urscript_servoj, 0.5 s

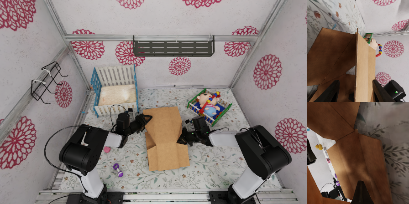R joints 22 103 41 8 -38 52, 300 -69 29, 20 75 -63, -19 -60 -78, 0. L joints -17 106 37 47 33 -69, 390 85 96, 59 -75 -31, 7 -34 94, 51. Camera -57 52 803, 64 1 -77, -1 -100 -1
servoj([0.3801, 1.7946, 0.7092, 0.1412, -0.6694, 0.9015]) # right
rq_move(255) # right
servoj([-0.2978, 1.8479, 0.6481, 0.8158, 0.5681, -1.2113]) # left
rq_move(113) # left

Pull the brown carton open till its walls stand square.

servoj([0.3810, 1.7957, 0.7092, 0.1437, -0.6673, 0.9020]) # right
servoj([-0.3000, 1.8473, 0.6542, 0.8100, 0.5664, -1.2121]) # left
rq_move(231) # left
